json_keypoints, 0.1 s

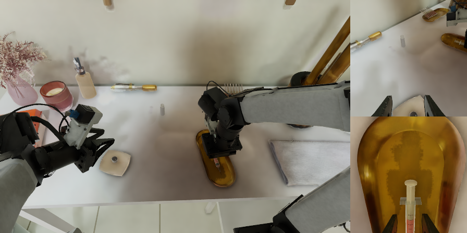R 244 -127 18, 9 1 -100, 8 -100 0, 31. L 263 185 131, 61 -66 -44, -75 -66 -5, 39. Camera -45 57 558, 64 -11 -76, -13 -99 4
{"right": {"points": [234.0, -127.9, 137.4, 242.4, -101.6, 17.9, 246.4, -152.1, 17.8]}, "left": {"points": [189.6, 264.9, 183.6, 240.4, 165.8, 129.9, 285.1, 205.0, 132.9]}}

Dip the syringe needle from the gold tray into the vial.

{"right": {"points": [233.3, -128.5, 135.1, 241.5, -102.6, 15.5, 245.6, -152.8, 15.6]}, "left": {"points": [186.3, 264.0, 177.3, 236.5, 164.8, 123.2, 280.9, 204.9, 123.9]}}
